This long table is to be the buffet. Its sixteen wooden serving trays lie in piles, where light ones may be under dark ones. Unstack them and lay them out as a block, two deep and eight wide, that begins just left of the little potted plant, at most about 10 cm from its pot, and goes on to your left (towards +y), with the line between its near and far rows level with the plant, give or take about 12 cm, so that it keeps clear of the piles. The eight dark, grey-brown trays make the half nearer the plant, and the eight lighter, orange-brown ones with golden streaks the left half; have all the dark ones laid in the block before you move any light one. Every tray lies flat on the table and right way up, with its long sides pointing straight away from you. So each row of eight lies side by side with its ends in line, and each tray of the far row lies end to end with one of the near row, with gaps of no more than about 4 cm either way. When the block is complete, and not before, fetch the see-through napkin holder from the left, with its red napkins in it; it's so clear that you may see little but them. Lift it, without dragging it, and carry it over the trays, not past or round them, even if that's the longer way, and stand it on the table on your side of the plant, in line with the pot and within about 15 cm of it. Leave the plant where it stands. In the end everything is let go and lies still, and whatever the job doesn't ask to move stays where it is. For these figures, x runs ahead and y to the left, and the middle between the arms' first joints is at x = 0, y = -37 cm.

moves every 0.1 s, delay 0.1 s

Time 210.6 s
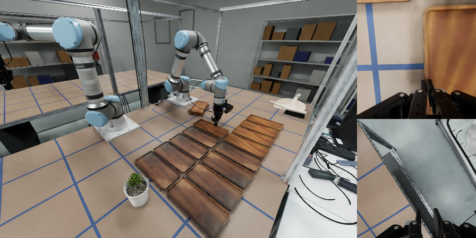C529 R258562446499600499473501596022 L570642477500600500431500427006

L500504501501500500516
L500503501501500500516
L500503500500500500516
L500500500500500500510
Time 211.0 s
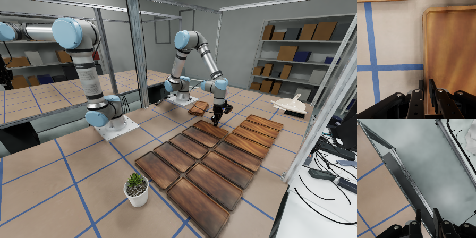C529 R258562446499600499473501596022 L570643477500600500431500427017

L500498500
L500492500
L500486500
L500480500
L501482499
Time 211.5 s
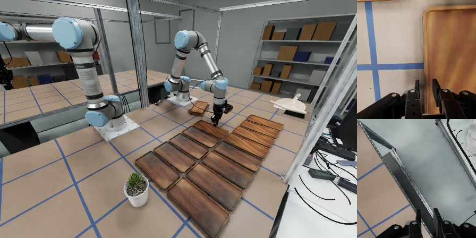C529 R258562446499600499473501596022 L570642477500600500431500427022

L501486499
L501491499
L501495500
L500497500
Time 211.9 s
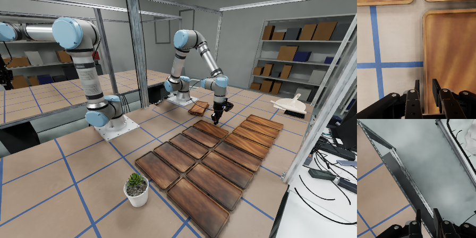C529 R258562446499600499473501596022 L570639477500600500431500427022

L500498500
hold
hold
hold
